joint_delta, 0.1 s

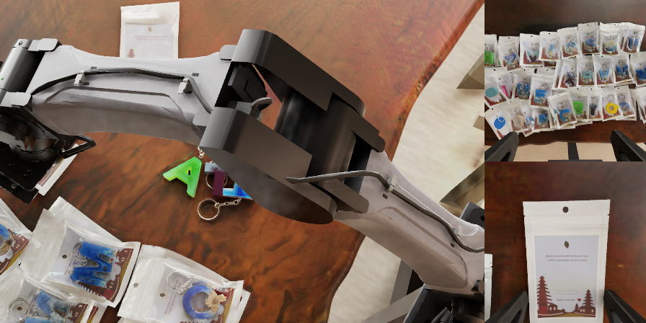R joints 14 136 111 -48 2 14, 511 -103 16, 28 4 -96, 0 -100 -4, 79. L joints 13 77 99 -84 8 11, 279 273 305, 46 -2 -89, 1 -100 2, 92. Camera 155 -11 758, 18 -28 -94, -85 -53 0

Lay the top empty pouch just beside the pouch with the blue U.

R499500506490501505508
